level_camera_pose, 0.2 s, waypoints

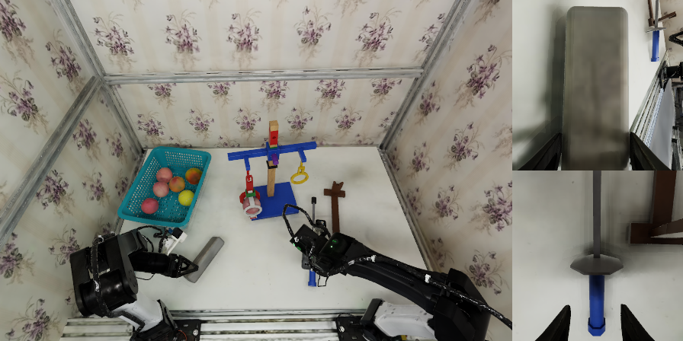R 179 843 303, 4 95 31, 99 0 -13, 45. L -229 875 294, 81 58 9, 57 -75 -34, 62. Camera 923, -1 78 63, 100 1 0
R545711326504595531599500487045 L443719323581558509557425466062

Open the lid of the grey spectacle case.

R545711326503595531599501487046 L444716324584554509554422468057
